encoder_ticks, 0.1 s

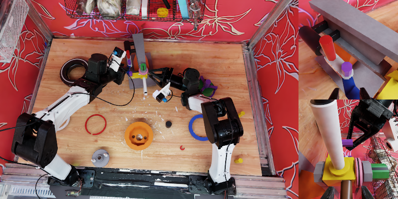R joints 17 125 65 61 -56 -88, 452 -24 148, 30 95 0, 1 -1 100, 36. L joints -19 103 70 0 12 7, 476 102 155, 70 -46 -54, -54 -84 2, 24. Camera 24 -38 890, 38 2 -93, 5 -100 -1
2244,3472,2789,2741,1406,1046,36,1830,3225,2843,2044,2188,2122,24

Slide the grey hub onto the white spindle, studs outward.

2244,3472,2789,2741,1406,1046,36,1830,3224,2848,2058,2189,2124,23
